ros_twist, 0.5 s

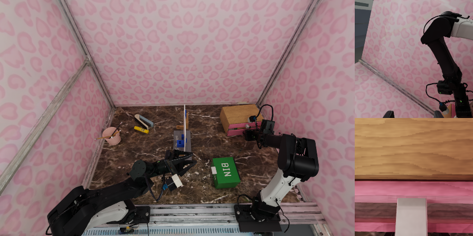R 435 -383 47, 69 8 -72, 11 -99 -1, 40. L 135 11 329, 9 -92 37, -42 -38 -83, 38. Camera -114 59 873, 64 1 -77, -1 -100 -2

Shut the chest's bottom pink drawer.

right_twist: {linear: {x: 0.025, y: 0.001, z: -0.001}, angular: {x: 0.01, y: 0.01, z: -0.01}}
right_gripper: {position: 0.040}
left_twist: {linear: {x: 0.000, y: 0.000, z: 0.000}, angular: {x: 0.00, y: 0.00, z: 0.00}}
left_gripper: {position: 0.039}
